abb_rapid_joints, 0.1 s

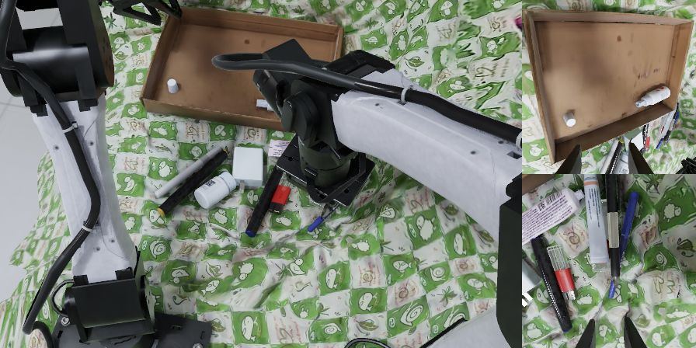R joints 43 88 61 -58 11 66, 221 -21 105, 18 -7 -98, -38 -93 0, 20. L joints 20 130 125 -87 32 19, 437 254 160, 16 -50 -85, -2 -87 50, 35. Camera -118 -2 713, 49 10 -87, 20 -98 0
T_ROB_R: MoveAbsJ [43.3,88.0,60.9,-58.4,10.5,65.5], vmax, fine, tool0;
T_ROB_R: g_MoveTo 20.3;
T_ROB_L: MoveAbsJ [19.9,130.0,125.2,-87.2,32.0,19.2], vmax, fine, tool0;
T_ROB_L: g_MoveTo 34.6;

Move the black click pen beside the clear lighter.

T_ROB_R: MoveAbsJ [42.4,87.6,55.5,-53.4,10.9,61.5], vmax, fine, tool0;
T_ROB_R: g_MoveTo 19.8;
T_ROB_L: MoveAbsJ [20.7,130.9,127.0,-88.2,34.0,20.8], vmax, fine, tool0;
T_ROB_L: g_MoveTo 35.5;
